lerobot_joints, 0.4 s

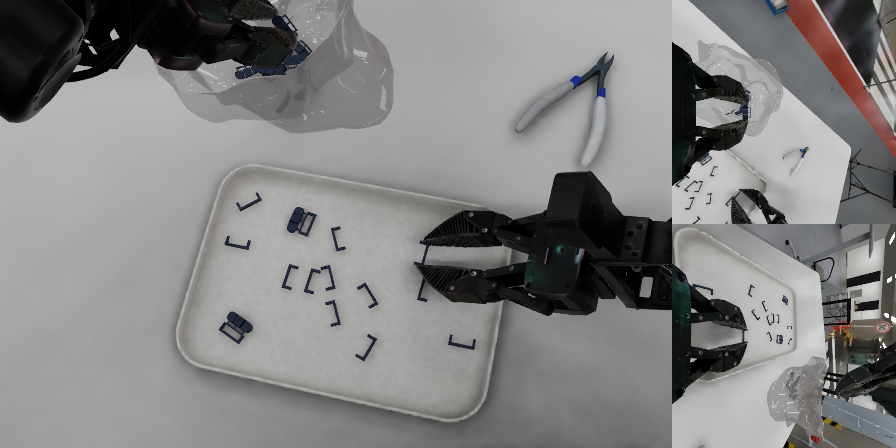R joints -43 -42 78 -76 -40 -7 29, 451 -32 26, 23 84 -50, 97 -26 0, 24. L joints -66 36 -63 -82 40 53 -26, 625 111 161, 41 -46 -79, -81 -59 -8, 27. Camera 152 -6 852, 37 8 -92, 3 -100 -7
{"right_j1.pos": -42.6, "right_j2.pos": -42.1, "right_j3.pos": 77.9, "right_j4.pos": -76.2, "right_j5.pos": -39.5, "right_j6.pos": -7.1, "right_j7.pos": 29.5, "right_grip.pos": 25, "left_j1.pos": -65.6, "left_j2.pos": 36.2, "left_j3.pos": -62.7, "left_j4.pos": -82.3, "left_j5.pos": 40.0, "left_j6.pos": 52.9, "left_j7.pos": -26.1, "left_grip.pos": 29}

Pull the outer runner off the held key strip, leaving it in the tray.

{"right_j1.pos": -42.3, "right_j2.pos": -41.4, "right_j3.pos": 77.8, "right_j4.pos": -74.5, "right_j5.pos": -39.3, "right_j6.pos": -8.1, "right_j7.pos": 29.9, "right_grip.pos": 14, "left_j1.pos": -63.1, "left_j2.pos": 34.1, "left_j3.pos": -59.2, "left_j4.pos": -76.9, "left_j5.pos": 41.3, "left_j6.pos": 51.1, "left_j7.pos": -21.4, "left_grip.pos": 17}
